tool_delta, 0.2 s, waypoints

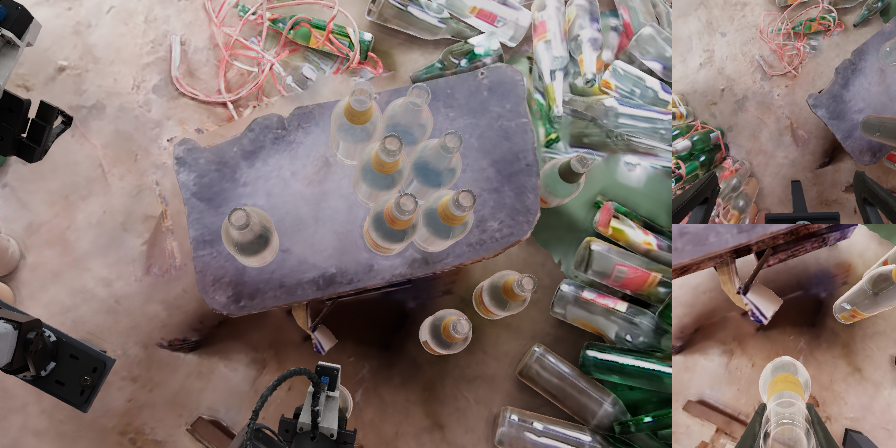R -15 1046 -50, 14 85 51, 98 -5 -19, 28. L -345 765 294, 21 89 40, 89 0 -46, 93. Camera 1078, 0 98 20, 100 0 0

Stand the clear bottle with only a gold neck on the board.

R514492485503503502472 L500500500
